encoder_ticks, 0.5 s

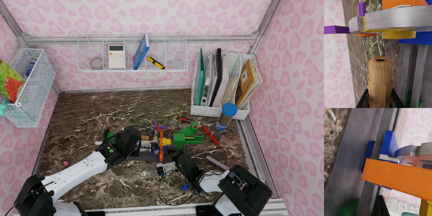R joints 41 83 13 44 11 -84, 280 -104 61, 78 44 -44, 39 20 90, 0. L joints -47 85 60 -22 -17 60, 314 45 158, 65 -26 -71, -72 7 -69, 26. Camera -88 -45 979, 57 -3 -82, -5 -100 0
2509,2996,2193,2553,2169,1088,0,1517,3016,2732,1793,1851,2728,26

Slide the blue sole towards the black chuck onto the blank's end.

2504,2997,2191,2576,2157,1074,0,1517,3015,2732,1791,1851,2728,0
